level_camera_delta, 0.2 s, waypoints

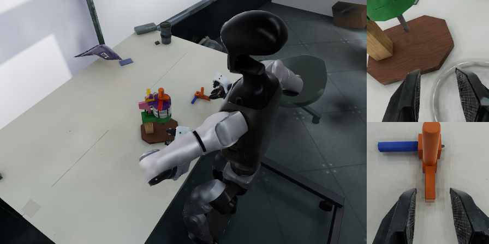R 130 790 814, -69 64 35, 45 0 89, 27. L -29 752 539, -14 48 86, 96 28 0, 30. Camera 825, 0 77 64, 100 0 0

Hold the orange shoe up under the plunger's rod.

R489515505498499501499 L499500500500499500501
